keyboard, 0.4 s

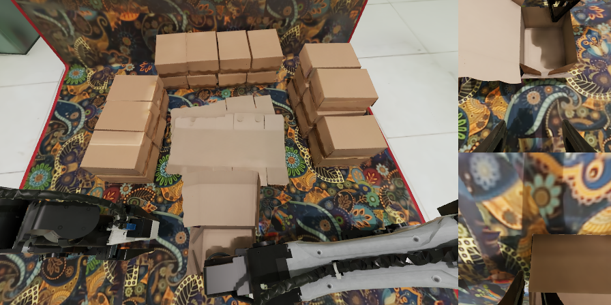R 62 571 -13, 3 100 4, -100 3 1, 19. L -177 486 44, 66 75 0, -1 1 -100, 59. Camera 617, -1 89 45, 100 1 0

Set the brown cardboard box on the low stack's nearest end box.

R> x12
